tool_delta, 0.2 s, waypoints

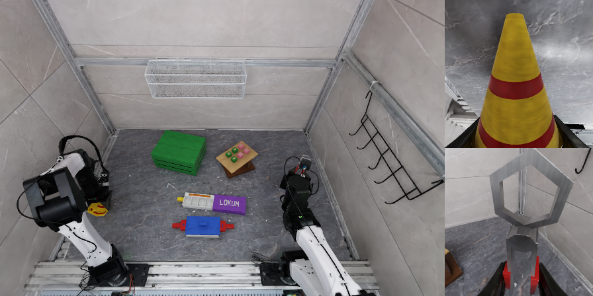R 305 661 449, 42 20 89, 91 -2 -42, 31. L -498 817 365, 4 94 -35, 99 0 11, 67. Camera 877, 1 76 65, 100 -1 0

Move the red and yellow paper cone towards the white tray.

R507459501520501496497 L488515480495502487489
